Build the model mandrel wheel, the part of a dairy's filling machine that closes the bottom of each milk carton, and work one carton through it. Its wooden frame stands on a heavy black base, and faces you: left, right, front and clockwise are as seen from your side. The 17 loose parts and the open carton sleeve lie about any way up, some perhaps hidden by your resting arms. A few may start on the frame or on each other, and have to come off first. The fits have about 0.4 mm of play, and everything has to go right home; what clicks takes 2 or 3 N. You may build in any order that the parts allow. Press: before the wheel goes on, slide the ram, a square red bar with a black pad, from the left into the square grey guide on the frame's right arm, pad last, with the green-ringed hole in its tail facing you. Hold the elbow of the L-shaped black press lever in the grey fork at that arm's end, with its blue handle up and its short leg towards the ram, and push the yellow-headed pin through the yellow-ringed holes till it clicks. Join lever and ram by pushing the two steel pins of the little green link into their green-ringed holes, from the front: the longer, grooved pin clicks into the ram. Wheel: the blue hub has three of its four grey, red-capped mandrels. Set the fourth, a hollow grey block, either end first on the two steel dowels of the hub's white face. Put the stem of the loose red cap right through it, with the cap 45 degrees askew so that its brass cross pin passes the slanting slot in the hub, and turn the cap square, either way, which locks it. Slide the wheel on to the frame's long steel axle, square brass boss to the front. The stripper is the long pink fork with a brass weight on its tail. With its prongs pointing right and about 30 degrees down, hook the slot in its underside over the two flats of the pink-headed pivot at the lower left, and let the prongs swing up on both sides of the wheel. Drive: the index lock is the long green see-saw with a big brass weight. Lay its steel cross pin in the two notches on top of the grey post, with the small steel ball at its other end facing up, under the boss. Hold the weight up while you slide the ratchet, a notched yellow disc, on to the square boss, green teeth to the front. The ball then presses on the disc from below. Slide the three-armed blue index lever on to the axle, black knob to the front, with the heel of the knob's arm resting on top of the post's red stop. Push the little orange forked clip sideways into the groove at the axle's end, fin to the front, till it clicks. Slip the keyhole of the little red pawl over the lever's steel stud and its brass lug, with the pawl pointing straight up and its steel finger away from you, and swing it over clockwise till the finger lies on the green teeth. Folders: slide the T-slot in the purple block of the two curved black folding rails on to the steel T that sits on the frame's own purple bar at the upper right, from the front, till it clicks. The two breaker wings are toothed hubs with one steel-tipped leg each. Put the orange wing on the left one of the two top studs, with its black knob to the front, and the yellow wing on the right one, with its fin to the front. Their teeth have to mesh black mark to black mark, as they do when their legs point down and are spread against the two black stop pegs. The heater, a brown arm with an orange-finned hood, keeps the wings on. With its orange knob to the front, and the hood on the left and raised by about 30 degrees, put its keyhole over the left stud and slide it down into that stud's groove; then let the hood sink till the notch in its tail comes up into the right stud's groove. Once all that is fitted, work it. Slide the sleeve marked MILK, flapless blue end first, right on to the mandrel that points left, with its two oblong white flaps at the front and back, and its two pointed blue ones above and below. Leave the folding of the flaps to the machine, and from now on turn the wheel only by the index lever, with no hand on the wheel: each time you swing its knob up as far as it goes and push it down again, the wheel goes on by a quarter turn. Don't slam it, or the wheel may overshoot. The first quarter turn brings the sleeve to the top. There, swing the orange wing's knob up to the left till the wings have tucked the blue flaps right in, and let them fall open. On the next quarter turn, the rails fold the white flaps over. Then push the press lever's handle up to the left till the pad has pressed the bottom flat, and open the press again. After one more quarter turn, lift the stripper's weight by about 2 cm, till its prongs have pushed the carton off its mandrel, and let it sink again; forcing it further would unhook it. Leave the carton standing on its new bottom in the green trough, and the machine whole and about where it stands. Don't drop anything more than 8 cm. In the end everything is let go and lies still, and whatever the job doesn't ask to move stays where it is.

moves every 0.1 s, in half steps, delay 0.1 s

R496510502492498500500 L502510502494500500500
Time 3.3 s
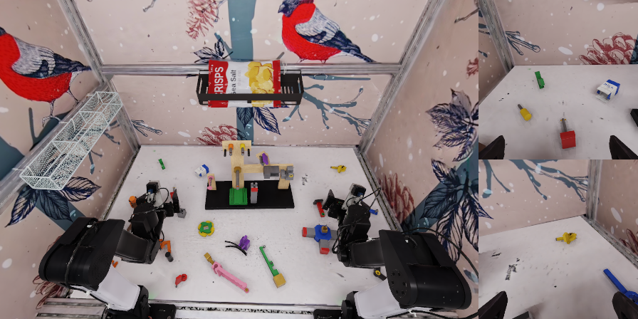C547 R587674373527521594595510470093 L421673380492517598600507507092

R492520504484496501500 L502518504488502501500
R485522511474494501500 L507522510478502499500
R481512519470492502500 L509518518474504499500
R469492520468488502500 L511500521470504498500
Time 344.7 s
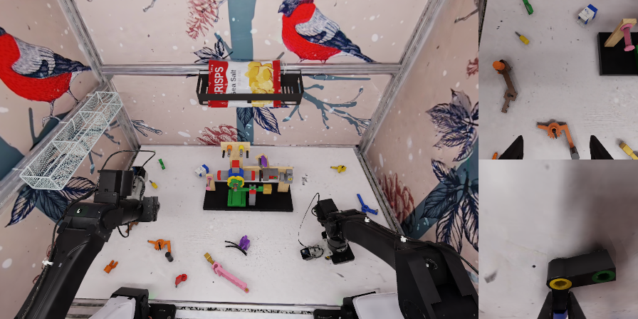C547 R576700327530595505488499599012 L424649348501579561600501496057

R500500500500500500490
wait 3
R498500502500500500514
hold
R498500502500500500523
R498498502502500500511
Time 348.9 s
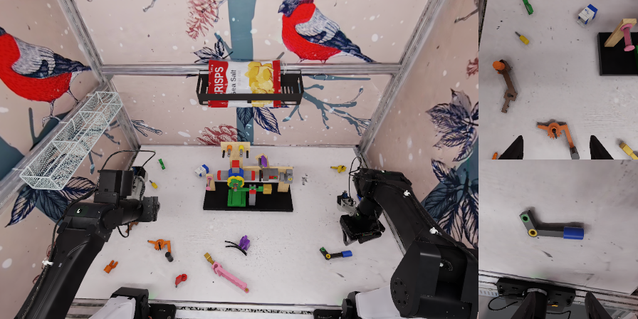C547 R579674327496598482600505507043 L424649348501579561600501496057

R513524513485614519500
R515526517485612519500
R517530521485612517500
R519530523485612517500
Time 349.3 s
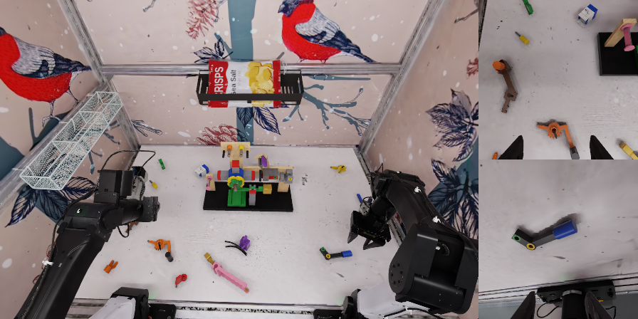C547 R583677327480596481587509452043 L424649348501579561600501496057

R521530521483612519500
R525532519481610519500
R527536517481606521500
R517544515483588519500
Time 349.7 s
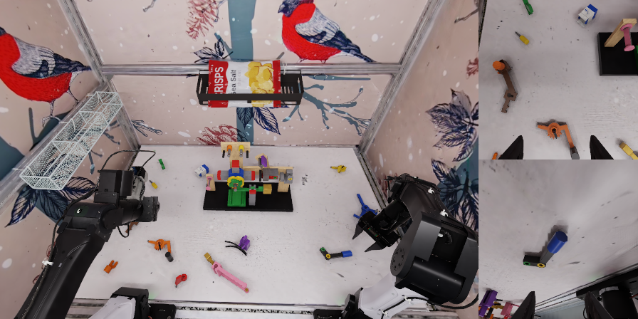C547 R588681329465593488549507413043 L424649348501579561600501496057

R507552512487572517500
R488550507491546515500
R480544503493526512500
R484528505498514508500
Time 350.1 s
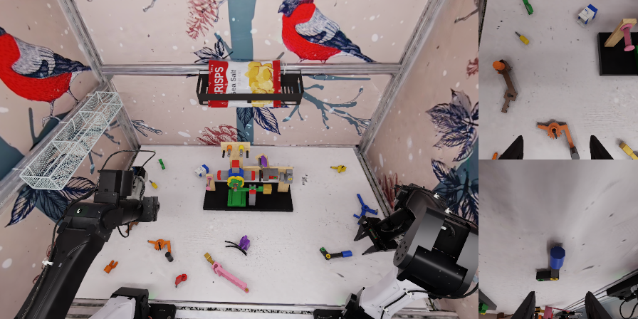C547 R590687329457590493518501402043 L424649348501579561600501496057

R490520507500508506500
R494514504500506506500
R494510504500504506500
R492510502500504506500
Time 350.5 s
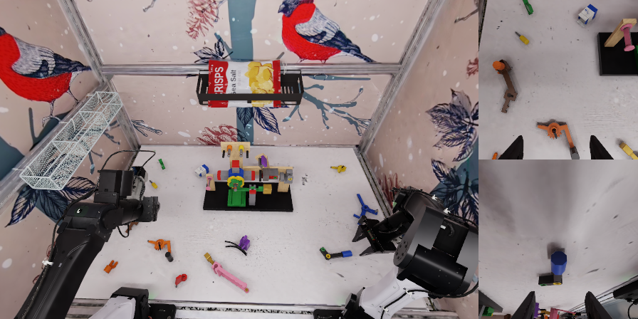C547 R589689329457590494514501401043 L424649348501579561600501496057

R492510500500504506500
R492510500498504508500
R492508500498502508500
R492508500500502508500
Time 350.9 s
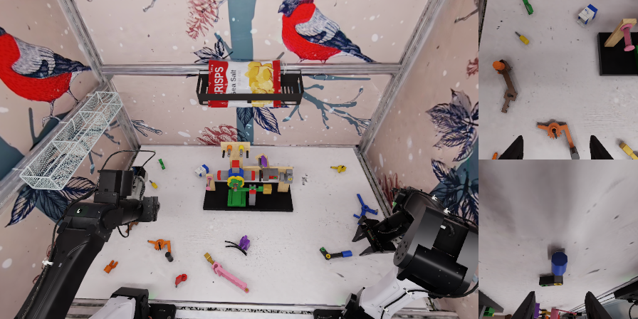C547 R589689330457590495514501401043 L424649348501579561600501496057

R494508500500502506500
R494508500498502506500
R494508500498502506500
R494508500498502506500
R494508500498502506500
R494508500498502506500
R494506500500502506500
R496504500
R496504500
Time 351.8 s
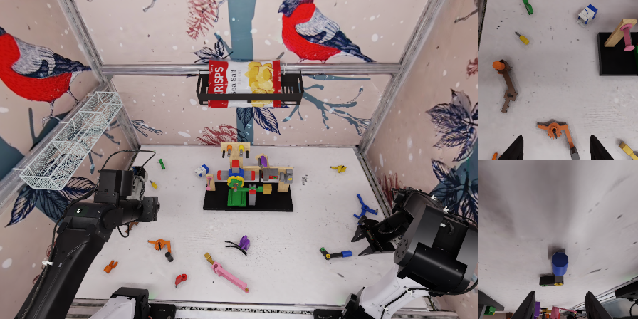C547 R589690330455589494513500401043 L424649348501579561600501496057

R498504498
R498504498
hold
hold
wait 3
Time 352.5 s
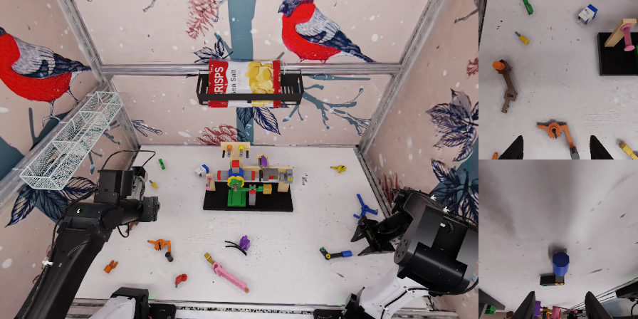C547 R588690330454589495513501401043 L424649348501579561600501496057

hold
hold
R498508504
R498516506502502500500
R492526504
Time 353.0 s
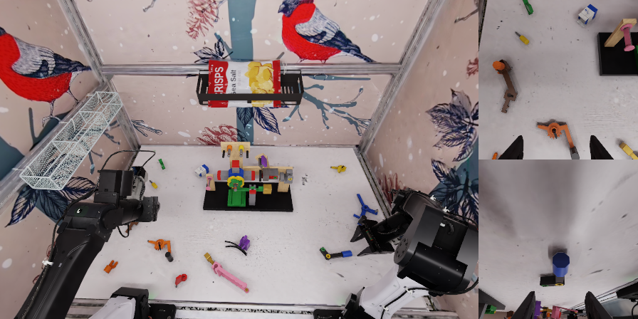C547 R588691330454589495513501401043 L424649348501579561600501496057

R490532505
R488530505
R492522508
R494516506
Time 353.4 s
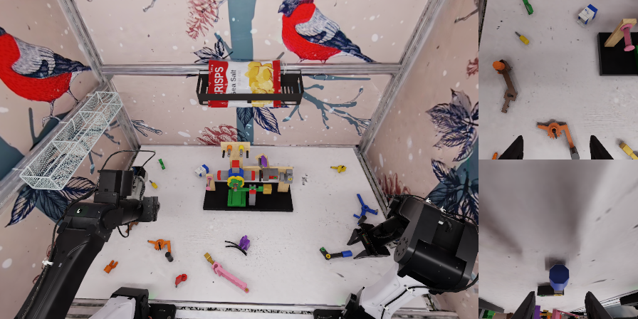C547 R586695329453588495512501401043 L424649348501579561600501496057

R494514504
R492514502
R490514501500500500500
R492510502
